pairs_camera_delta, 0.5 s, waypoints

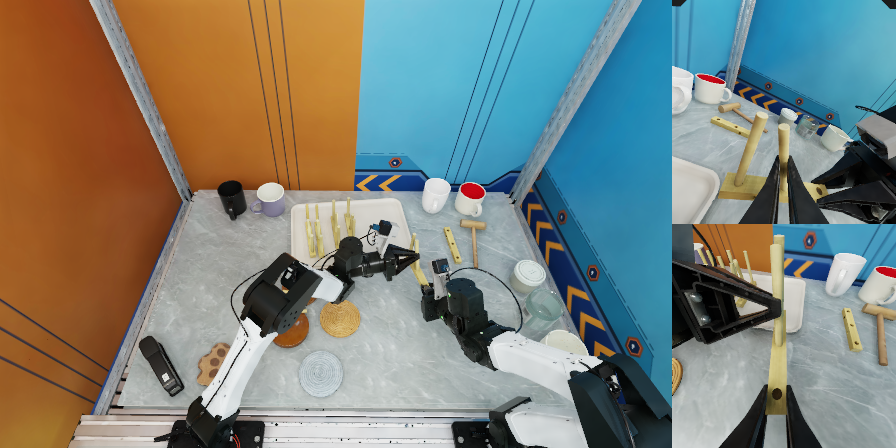R 235 165 893, -23 -29 93, 96 -21 17, 18. L 205 83 910, 98 -17 7, 14 42 -90, 8. Camera 874, 0 -65 -76

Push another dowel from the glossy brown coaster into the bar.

R: position x=+1 y=-2 z=+0 rotation rx=+0.5 ry=+0.1 rz=+0.5 grip=-18 | L: position x=+1 y=+4 z=+3 rotation rx=+0.2 ry=-0.6 rz=+0.6 grip=-8
